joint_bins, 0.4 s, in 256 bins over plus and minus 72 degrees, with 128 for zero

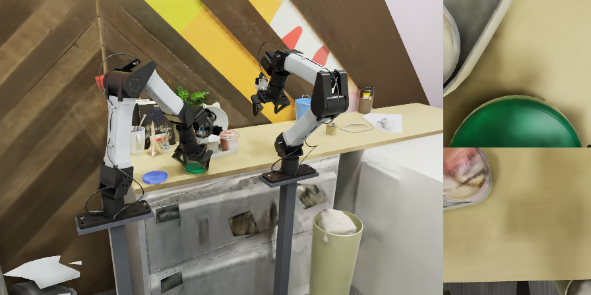R joints -1 45 56 -74 0 0, 173 -314 193, 46 -2 -89, -2 -100 1, 91. L joints -62 102 57 -22 -4 -9, 190 -24 21, 25 -31 -92, -79 -61 -1, 91. Camera -939 439 555, 83 -42 -36, -45 -89 0

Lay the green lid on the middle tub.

128 128 128 128 128 128 255 128 128 128 128 127 128 246
